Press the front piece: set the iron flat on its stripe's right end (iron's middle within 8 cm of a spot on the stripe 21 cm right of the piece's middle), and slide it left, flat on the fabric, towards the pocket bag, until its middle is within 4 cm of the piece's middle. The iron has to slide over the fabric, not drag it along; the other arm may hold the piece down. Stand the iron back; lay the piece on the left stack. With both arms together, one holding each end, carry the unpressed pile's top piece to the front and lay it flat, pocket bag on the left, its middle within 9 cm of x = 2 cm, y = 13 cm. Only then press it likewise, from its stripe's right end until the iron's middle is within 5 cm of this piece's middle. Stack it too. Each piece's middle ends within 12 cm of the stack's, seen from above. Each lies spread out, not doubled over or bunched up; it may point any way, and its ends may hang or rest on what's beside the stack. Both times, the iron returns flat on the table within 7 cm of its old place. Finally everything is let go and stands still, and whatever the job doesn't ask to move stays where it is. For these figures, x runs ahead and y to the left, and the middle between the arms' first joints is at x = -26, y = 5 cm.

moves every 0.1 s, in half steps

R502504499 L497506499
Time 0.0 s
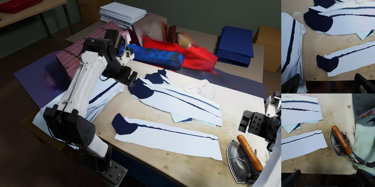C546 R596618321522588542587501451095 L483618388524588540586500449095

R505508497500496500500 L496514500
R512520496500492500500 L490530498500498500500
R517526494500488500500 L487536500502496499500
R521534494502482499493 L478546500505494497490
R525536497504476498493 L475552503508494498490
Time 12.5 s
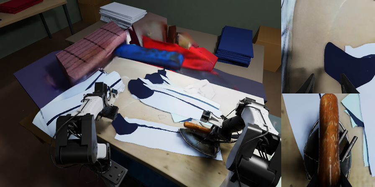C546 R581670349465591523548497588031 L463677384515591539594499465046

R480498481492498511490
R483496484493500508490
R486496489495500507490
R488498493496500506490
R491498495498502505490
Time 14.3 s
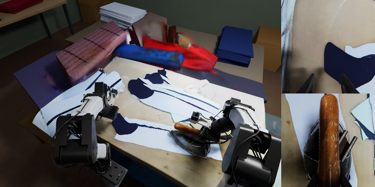C546 R569674350462590520546500589031 L463677384515591539594499465046

R402520524505500506490
R408520526504502504490
R409518527506502504490
R410518529506502504490
R410516529508500503490
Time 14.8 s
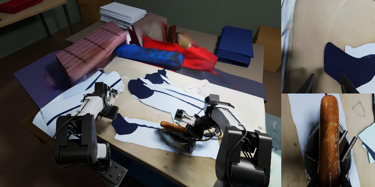C546 R552674354461590519546501589031 L463677384515591539594499465046

R410516531508500503490
R410516531511498504490
R410514535513498503490
R414514538514498502490
R418512541516496501490
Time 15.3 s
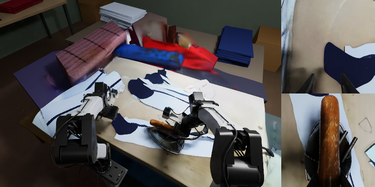C546 R539674356461590518548503588031 L463677384515591539594499465046

R424512540519494502490
R426512544520492504490
R426510544521490505490
R422510545522486505490
R422510545523484506490
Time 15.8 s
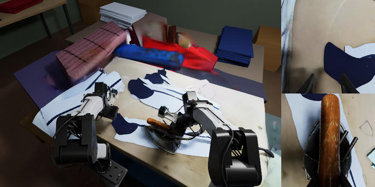C546 R535674357463591519552503586031 L463677384515591539594499465046

R420510546523484506490
R424510544524482508490
R424508544524482508490
R425508546522482509490
R424508549522484509490
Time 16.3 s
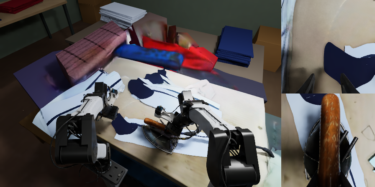C546 R531674357463591519551502586031 L463677384515591539594499465046

R430508548522484509490
R436508547522484509490
R443508546522486509490
R445508547524486508490
R445508547524486508490
R445508547524486508490
R445508547524486508490
R445508547524486508490
R452504544524486508490
R457500539524488508490
R473492531522492509490
R489482523522496509490
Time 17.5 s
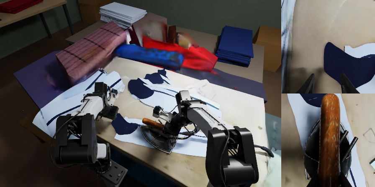C546 R529674357463591519550503586031 L463677384515591539594499465046

R512470510522502509490
R532456497521508507490
R551444490521512507490
R564434495524516504490
R575428512532520502490
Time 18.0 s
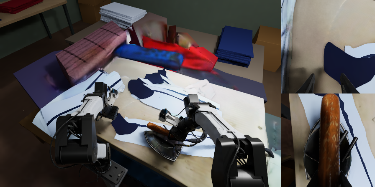C546 R536670347461591513556512582031 L463677384515591539594499465046

R583426524537524497490
R587432526538530497490
R588442521533536495490
R592450515529542495490
R597456510523548493490
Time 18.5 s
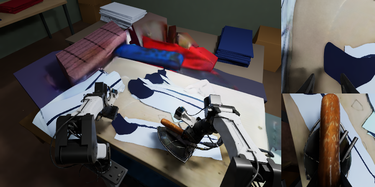C546 R549661342464590524570509571031 L463677384515591539594499465046

R604462511521552492490
R609466513522554491490
R614472513522552489490
R616478509521550488490
R620484508520548486490
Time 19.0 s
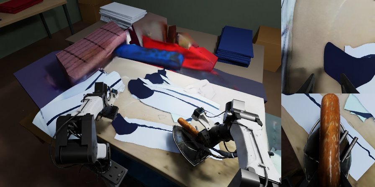C546 R563658336470590531585510551031 L463677384515591539594499465046

R623488504519546484490
R623490501516546483490
R624490499516544483490
R625490496515542481490
R628490493513542480490
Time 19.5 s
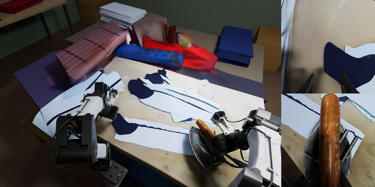C546 R579658331478590536595511531031 L463677384515591539594499465046

R630492492513542480490
R634492492510542479490
R639492492508544480490
R643492492507544479490
R647490490507544479490
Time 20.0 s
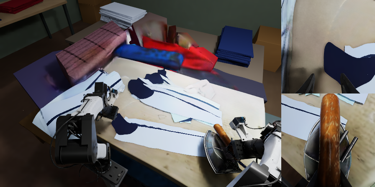C546 R593659324484591539599513511031 L463677384515591539594499465046

R649490486508544476490
R625490496507534474490
R618498495505530475490
R613504493505528475490
R614508491504528476490
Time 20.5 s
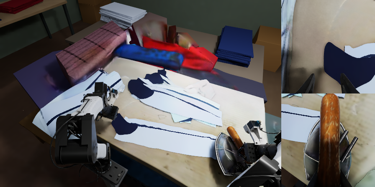C546 R604661321488591540599514499031 L463677384515591539594499465046

R606502492503526474490
R603502496504524471490
R598502496504522471490
R598504494504522471490
R595506493503522474490
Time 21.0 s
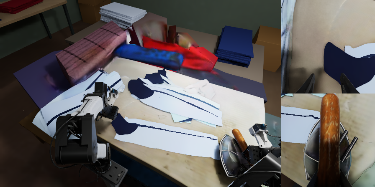C546 R608663320490591541599514494031 L463677384515591539594499465046

R594506491503522474490
R587502495501520475490
R584502494501520475490
R585504491501520475490
R585504491501520475490
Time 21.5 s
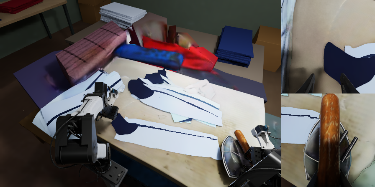C546 R611665320491591541599514492031 L463677384515591539594499465046

R585502491501520475490
R580500494501518475490
R577496493501518475490
R574496492501518475490
R574496492501518475490
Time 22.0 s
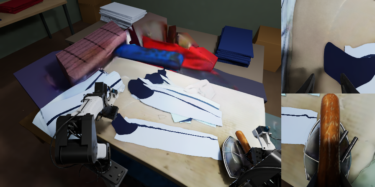C546 R612666320491591541599513491031 L463677384515591539594499465046

R574496492501518475490
R571496494501516475490
R562496498499514476490
R550494502501510479490
R537494506501506484490
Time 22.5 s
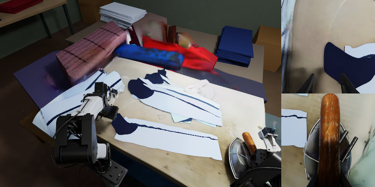C546 R618666318499591541599508485031 L463677384515591539594499465046

R528492506503502487490
R521492507502502490490
R514494506502500490490
R512492505503500492490
R509494505502498495490
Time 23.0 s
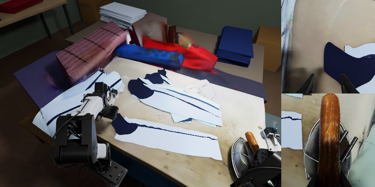C546 R621666318503591541599504484031 L463677384515591539594499465046

R504494504
R502494504
R501508502
R501522502
R501534502
R497544499
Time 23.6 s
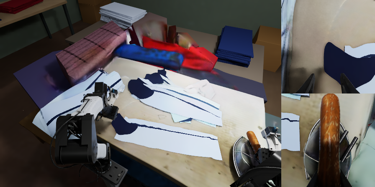C546 R622666319506590542599501483031 L463677384515591539594499465046

R492552497
R486552494
R485550492498498505490
R486542494
R488540493
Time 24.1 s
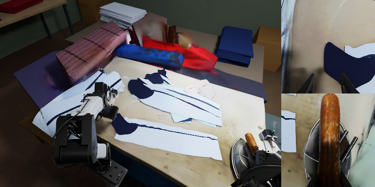C546 R622671319506590542599501483031 L463677384515591539594499465046

R488540493
R488540493
R485538492498498505490
R485532492498498505490
R485528492498498505490
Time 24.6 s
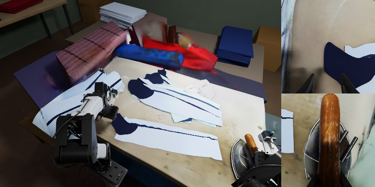C546 R623673319507590543599500483031 L463677384515591539594499465046

R486526494498498505490
R484526495498498505490
R486524494498498505490
R487516495498498505490
R488514495498498505490
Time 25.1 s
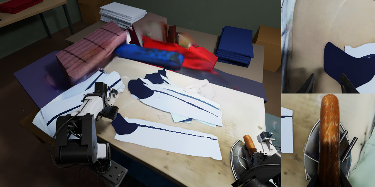C546 R622674319507590543599500484031 L463677384515591539594499465046

R488514495498498505490
R488512495498498505540
R488512495498500505540
R488514493496500506538
R480530477484502512507
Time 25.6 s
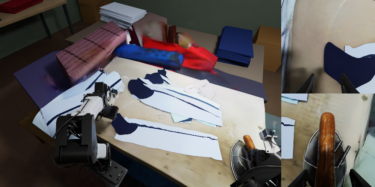C546 R624671322510586551599497486073 L463677384515591539594499465046

R476538469478504515500
R476538469478504515500
R478536473482504513500
R483528479486502512500
R488512484490502507500
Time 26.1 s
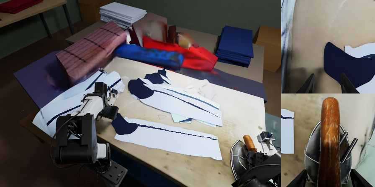C546 R622675319506590544599501484075 L463677384515591539594499465046

R492496488496500504500
R497474486
R502454486503500496500
R505430484504500494500
R506412486506500490500
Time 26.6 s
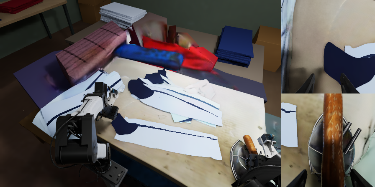C546 R620672315503591541598504483075 L463677384515591539594499465046

R496412497505498488500
R485424505505498491500
R469450524504500494496
R460466542
R453482559503502496494
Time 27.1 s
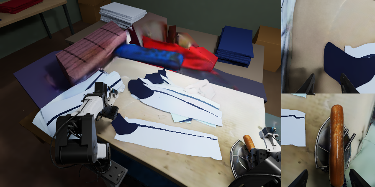C546 R616663318505591541599501485071 L463677384515591539594499465046

R450496565
R454510565502508499493
R463516565503510496495
R471522563506512495490
R475528562507512492492
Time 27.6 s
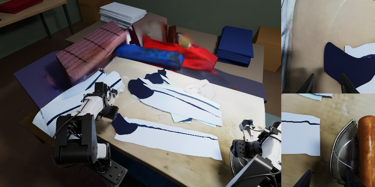C546 R604669328502593537599503486058 L463677384515591539594499465046

R490516547507512492500
R495514545509510491493
R500514545510510493493
R493522544509506496500
R496516538507506496500
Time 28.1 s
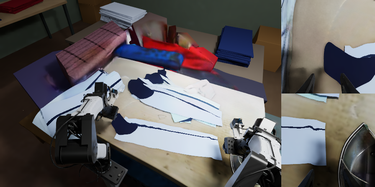C546 R600675334504593537599502483050 L463677384515591539594499465046

R499510534506506495494
R501506533508504494494
R497508530509504496500
R498508528507504496500
R498506528507504496500
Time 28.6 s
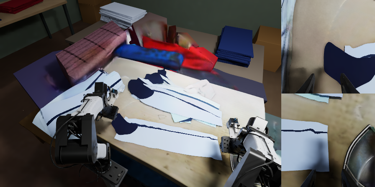C546 R598678337505593537598501482045 L463677384515591539594499465046

R498504528507502496500
R498506528507502496500
R498504523507502496500
R500500522507502496500
R503496519507502496500
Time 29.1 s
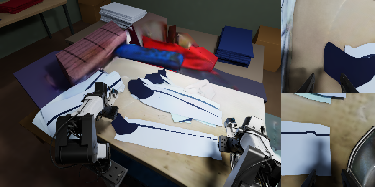C546 R597679338506593537598501482045 L463677384515591539594499465046

R504494518507502496500
R504494516507502496500
R504494516507502496500
R503496514505500497500
R503496510
